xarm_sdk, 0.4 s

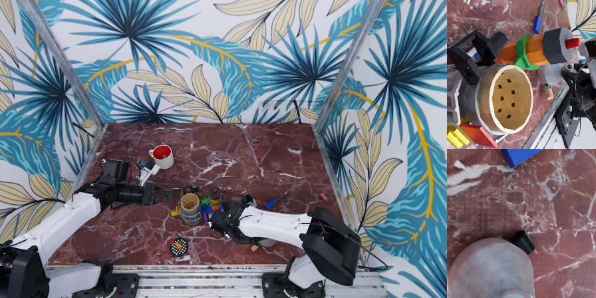R 164 -219 85, 34 -52 -78, 5 -82 57, 38. L 241 116 173, 14 -86 -49, -29 -51 81, 23. Camera -109 -65 883, 62 -1 -78, 0 -100 1
right.set_servo_cartesian([164.1, -218.5, 85.4, 144.0, -14.4, 13.9])
right.set_gripper_position(345)
left.set_servo_cartesian([241.4, 116.0, 172.9, 120.9, -19.1, -1.6])
left.set_gripper_position(208)

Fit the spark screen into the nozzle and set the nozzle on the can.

right.set_servo_cartesian([165.9, -216.4, 85.5, 145.2, -15.3, 14.1])
right.set_gripper_position(337)
left.set_servo_cartesian([241.4, 116.0, 172.9, 120.9, -19.1, -1.7])
left.set_gripper_position(214)
